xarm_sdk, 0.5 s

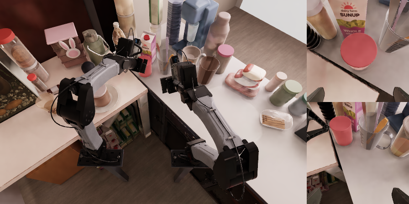R 311 -115 206, 76 25 -60, 32 -95 0, 92. L 445 57 166, 65 -24 -72, -35 -94 -1, 91. Camera -190 -46 849, 51 2 -86, 1 -100 -1
right.set_servo_cartesian([311.4, -115.3, 206.1, -179.9, -52.8, 18.3])
right.set_gripper_position(848)
left.set_servo_cartesian([445.2, 57.0, 166.4, -179.5, -43.9, -20.7])
left.set_gripper_position(840)

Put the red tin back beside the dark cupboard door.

finish()
